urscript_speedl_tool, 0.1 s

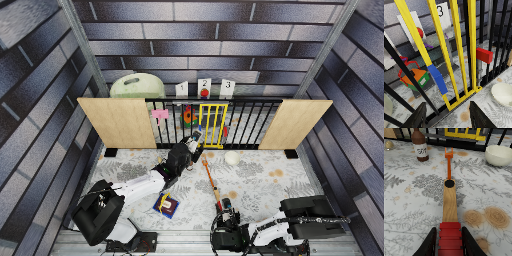R 138 860 266, -24 41 88, 96 -2 27, 34. L 31 672 488, 46 20 86, 84 22 -50, 54. Camera 886, 1 77 64, 100 -1 0

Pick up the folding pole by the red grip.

speedl(in_tool([0.006, -0.001, 0.000, 0.00, 0.00, 0.00]), a=5) # right
rq_move(166) # right
speedl(in_tool([0.000, 0.000, 0.000, 0.00, 0.00, 0.00]), a=5) # left
rq_move(110) # left
